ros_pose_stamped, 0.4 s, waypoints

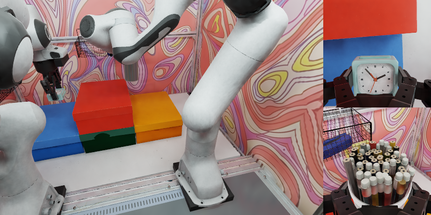R 444 -111 414, 75 -46 -48, -53 -84 -3, 73. L 321 226 300, 5 -4 -100, -100 8 -5, 59. Camera -460 -37 644, 83 -21 -52, -25 -97 0
right_pose: {position: {x: 0.4438, y: -0.1108, z: 0.4142}, orientation: {x: 0.825, y: -0.246, z: 0.492, w: 0.131}}
right_gripper: {position: 0.0730}
left_pose: {position: {x: 0.3214, y: 0.2256, z: 0.2999}, orientation: {x: -0.678, y: 0.734, z: -0.031, w: 0.004}}
left_gripper: {position: 0.0590}

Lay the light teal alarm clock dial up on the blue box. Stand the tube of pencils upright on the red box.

right_pose: {position: {x: 0.4251, y: 0.0214, z: 0.4142}, orientation: {x: 0.853, y: -0.089, z: 0.512, w: 0.051}}
left_pose: {position: {x: 0.3991, y: 0.2870, z: 0.1960}, orientation: {x: -0.817, y: 0.576, z: -0.015, w: -0.009}}
left_gripper: {position: 0.0357}
